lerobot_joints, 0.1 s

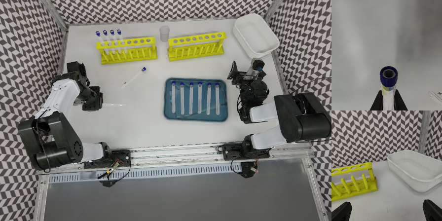R joints 3 91 10 76 10 5, 361 -319 139, 99 -13 -10, -14 -99 -7, 92. L joints 10 85 52 -55 5 -78, 240 333 63, 4 -9 -100, 100 -3 4, 15. Camera -46 52 836, 30 -2 -95, -6 -100 0
{"right_j1.pos": 2.7, "right_j2.pos": 90.8, "right_j3.pos": 9.9, "right_j4.pos": 75.8, "right_j5.pos": 10.4, "right_j6.pos": 4.8, "right_grip.pos": 100, "left_j1.pos": 10.1, "left_j2.pos": 84.6, "left_j3.pos": 51.7, "left_j4.pos": -55.2, "left_j5.pos": 5.3, "left_j6.pos": -78.2, "left_grip.pos": 16}

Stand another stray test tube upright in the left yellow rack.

{"right_j1.pos": 2.7, "right_j2.pos": 90.8, "right_j3.pos": 9.9, "right_j4.pos": 75.8, "right_j5.pos": 10.4, "right_j6.pos": 4.8, "right_grip.pos": 100, "left_j1.pos": -5.3, "left_j2.pos": 87.1, "left_j3.pos": 64.5, "left_j4.pos": -63.5, "left_j5.pos": -9.8, "left_j6.pos": -77.8, "left_grip.pos": 0}
